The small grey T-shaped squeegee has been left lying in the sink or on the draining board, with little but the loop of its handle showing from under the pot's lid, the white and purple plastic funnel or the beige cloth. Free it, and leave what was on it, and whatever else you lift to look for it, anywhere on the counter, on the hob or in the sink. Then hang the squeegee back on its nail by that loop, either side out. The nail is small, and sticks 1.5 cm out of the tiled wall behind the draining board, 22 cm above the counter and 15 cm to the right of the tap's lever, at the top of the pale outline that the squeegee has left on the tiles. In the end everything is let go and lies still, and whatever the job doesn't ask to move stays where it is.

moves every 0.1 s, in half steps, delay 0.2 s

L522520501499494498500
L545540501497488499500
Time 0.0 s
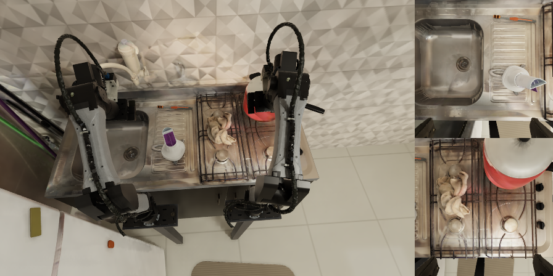C559 R545652372494590543600503507093 L420652363496587549600500509093

L562556500497482499500
L541534499502480499500
L531528501504472500491
L533532505507470501491
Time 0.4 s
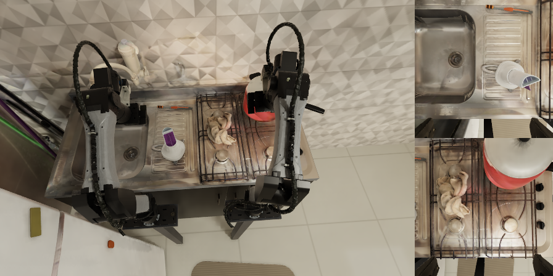C559 R545652372494590543600503507093 L430661362497590544600499509093

L550548503503470501495
L537534503503474501500
L529530506504470500495
L534536506504468500495
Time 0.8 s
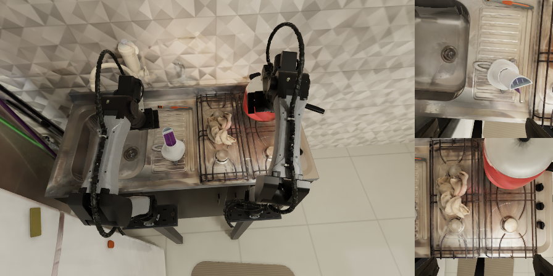C559 R545652372494590543600503507093 L437667362494590542599499516085

L543550502503468501500
L534542502502474499500
L525534506503474501495
L519528507503476501495
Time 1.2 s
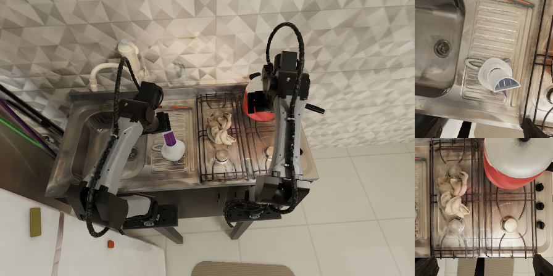C559 R545652372494590543600503507093 L446675362490591541597499526080

L520528504501478502500
L518528501499482503500
L512522501500482504500
L506520499500486504500
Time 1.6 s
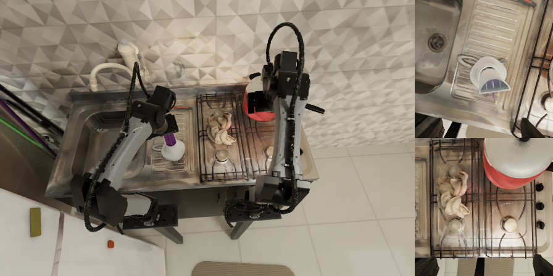C559 R545652372494590543600503507093 L450679363488591541594498533076

L504518498500486504500
L501516497500488504500
L504516498500490504500
L504516498500490504500
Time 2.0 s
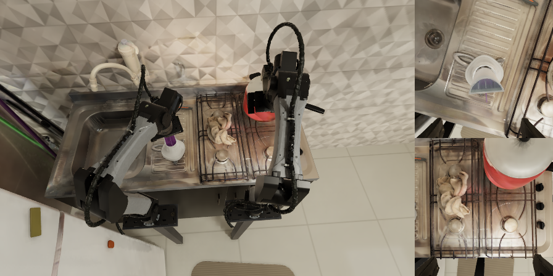C559 R545652372494590543600503507093 L453681363486591540593497538076

L498514496498492505500
L494510496498494505500
L491508495498494505500
L491506495499496507500
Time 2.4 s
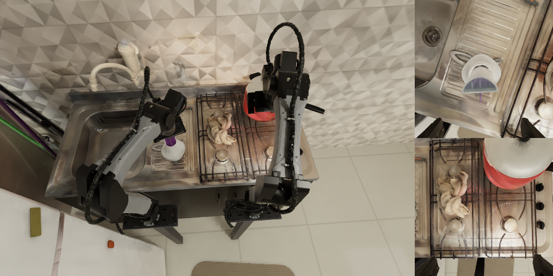C559 R545652372494590543600503507093 L455683363486591540592497540076

L491506495499496507500
L490506493499498507500
L491506495498498505500
L494504496
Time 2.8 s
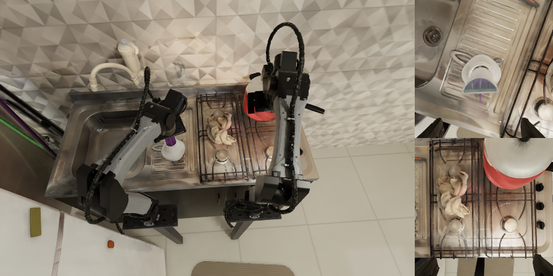C559 R545652372494590543600503507093 L455683363484590540591498541076

L497500497
L497500497
hold
hold
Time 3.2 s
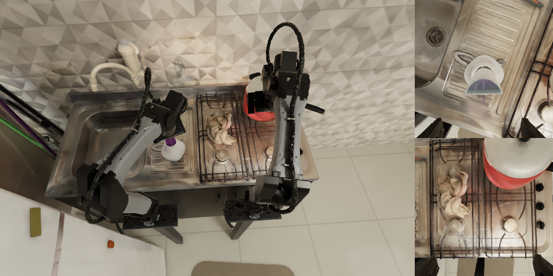C559 R545652372494590543600503507093 L454683363483590540591499542076

hold
hold
hold
hold
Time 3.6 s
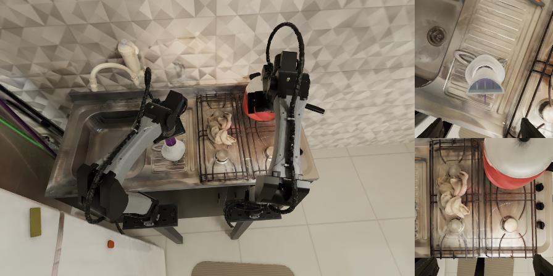C559 R545652372494590543600503507093 L454683363483590539591499542076

L500522509
L499540516
L500546520
L501542526
L500530529505500497500
L499526527505502497500
